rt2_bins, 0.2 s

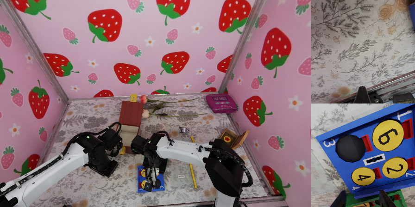R 186 -39 64, 0 -1 -100, 34 94 -1, 46. L 173 173 115, -2 0 -100, -50 -86 1, 0. Camera -75 -23 810, 68 -5 -73, -7 -100 0

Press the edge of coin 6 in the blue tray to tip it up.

0 124 129 128 147 134 74 132 128 128 128 128 128 128 255
